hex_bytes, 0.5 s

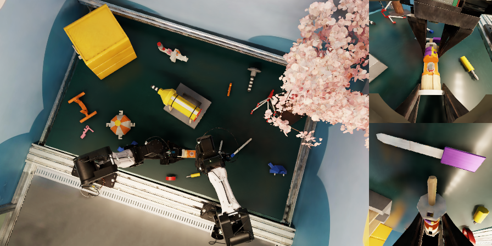R 71 1367 38, -19 97 17, -3 17 -99, 35. L -14 1381 42, 86 51 -2, -2 0 -100, 44. Camera 1404, 0 99 13, 100 0 0

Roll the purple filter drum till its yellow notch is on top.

80C7DA7FE5487FB86EFFF80E7EF7FE80A80E7F4FFF
